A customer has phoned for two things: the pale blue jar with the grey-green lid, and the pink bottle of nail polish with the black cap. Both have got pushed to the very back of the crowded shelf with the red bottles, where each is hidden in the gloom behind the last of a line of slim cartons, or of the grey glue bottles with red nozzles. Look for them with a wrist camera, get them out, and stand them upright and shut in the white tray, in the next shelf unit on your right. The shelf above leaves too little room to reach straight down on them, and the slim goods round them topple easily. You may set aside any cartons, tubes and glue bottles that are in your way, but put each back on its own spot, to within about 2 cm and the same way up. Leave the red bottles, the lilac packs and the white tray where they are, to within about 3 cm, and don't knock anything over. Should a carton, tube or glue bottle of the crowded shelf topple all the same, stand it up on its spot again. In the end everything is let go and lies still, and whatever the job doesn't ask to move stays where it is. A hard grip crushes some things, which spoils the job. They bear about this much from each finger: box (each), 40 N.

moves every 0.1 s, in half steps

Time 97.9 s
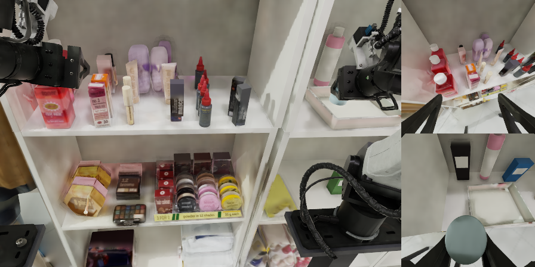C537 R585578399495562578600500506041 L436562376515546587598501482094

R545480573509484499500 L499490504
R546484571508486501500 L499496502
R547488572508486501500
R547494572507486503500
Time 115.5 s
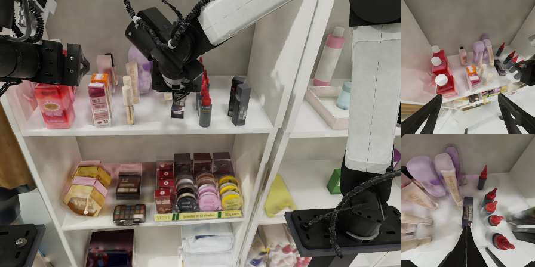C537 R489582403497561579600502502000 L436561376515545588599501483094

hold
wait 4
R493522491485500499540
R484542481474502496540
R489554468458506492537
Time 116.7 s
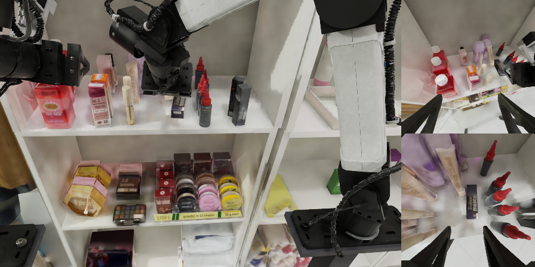C537 R485586400501576565600501497056 L436561376515545588599501483094

R531562458440526483500
R541562456441526480500
R546562451441526475500
R551560445441526469500
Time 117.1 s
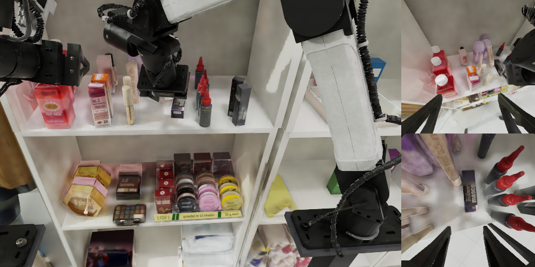C537 R485591397511588546599495488056 L436561376515545588599501483094

R554554444443526465500
R554548444443522463500
R558542445442522461500
R549536457445516464500
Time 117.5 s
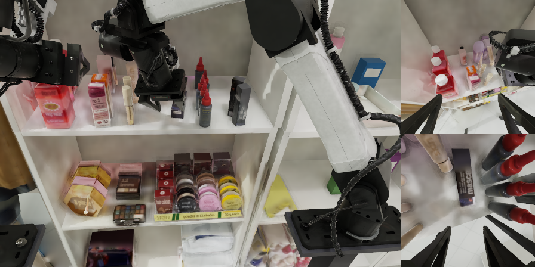C537 R485595394523593529597482483056 L436561376515545588599501483094

R543534467448512467500
R539532476454510474500
R537532482459510478500
R538528485462508481500
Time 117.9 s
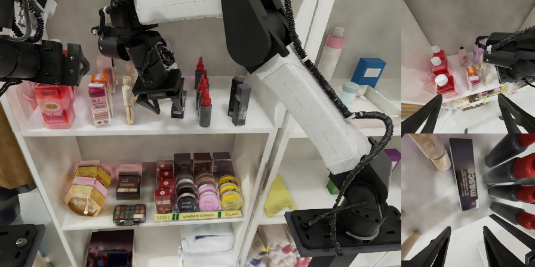C537 R484597396527594518595476482056 L436561376515545588599501483094

R535526486467508485500
R538524480470506484500
R532514482475506488500
R525506486479506492500
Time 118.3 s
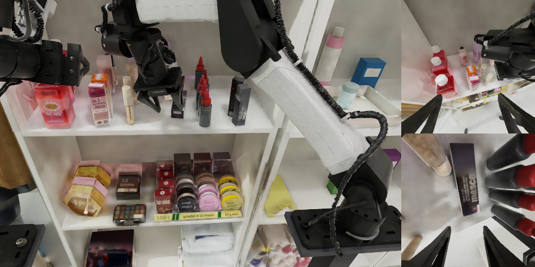C537 R485598398527595515595475482056 L436561376515545588599501483094

R525508484479506492500
R529514479478506490500
R533520476477504487500
R532522474477504487500
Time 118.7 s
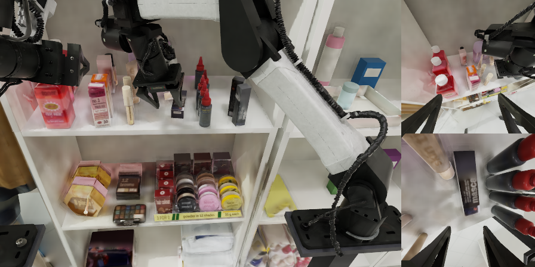C537 R484596400525595516596478482056 L436561376515545588599501483094

R532522474477504487500
R532522474477506487500
R530520477481504488500
R525514480485504490500
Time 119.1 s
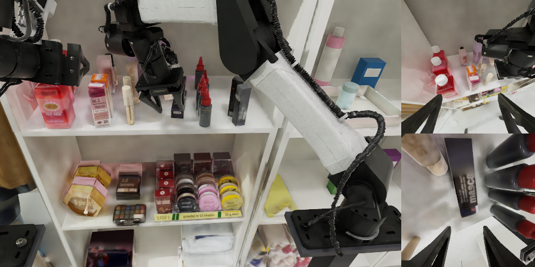C537 R486598398528596509595474482056 L436561376515545588599501483094

R517504483490502492500
R511502487494500493500
R507502492
R506498496
